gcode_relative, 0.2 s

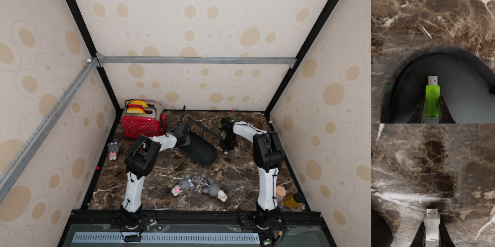R 387 -198 16, -2 0 -100, 10 -100 0, 16. L 451 66 30, 55 -21 -81, 1 -97 26, 17. Camera -139 71 893, 65 -1 -76, 0 -100 2

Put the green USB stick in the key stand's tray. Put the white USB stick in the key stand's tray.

T1 G91 G1 X0.3 Y0.1 Z1.1 A0.0 B-0.2 C0.0 S9.2
T2 G91 G1 X-7.6 Y2.1 Z-7.2 A0.6 B1.2 C-0.4 S1.4
